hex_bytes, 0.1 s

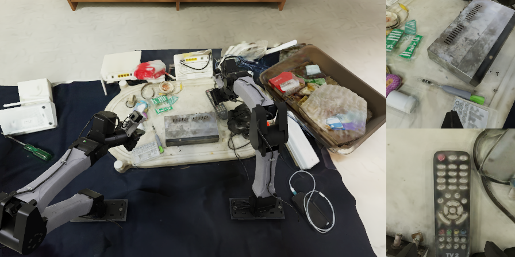R 134 835 598, -15 93 34, 92 1 38, 69. L -197 776 386, 57 65 51, 66 0 -75, 0. Camera 916, 1 89 46, 100 -1 0

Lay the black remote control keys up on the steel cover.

7F98018868017F78013C0800800800800800800FFF
